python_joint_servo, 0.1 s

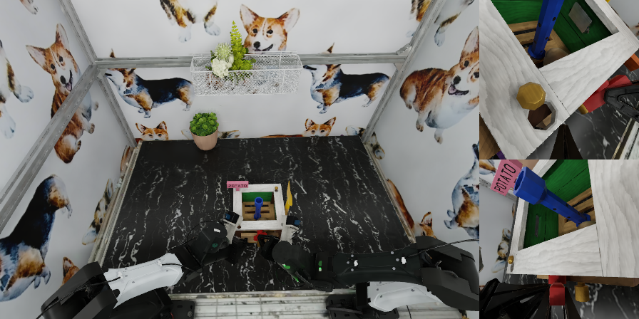R joints 72 74 27 13 32 76, 188 -12 112, 71 50 -49, -1 -69 -72, 11. L joints -49 66 19 10 6 -25, 188 49 85, 42 -68 -59, -58 -71 40, 0. Camera -130 61 891, 64 -1 -76, -3 -100 -1
right.servo_j([1.250, 1.291, 0.472, 0.220, 0.551, 1.327])
right.gripper.move(0.011)
left.servo_j([-0.863, 1.146, 0.334, 0.182, 0.113, -0.443])
left.gripper.move(0.000)

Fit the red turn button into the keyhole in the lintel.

right.servo_j([1.281, 1.328, 0.573, 0.044, 0.608, 1.335])
right.gripper.move(0.000)
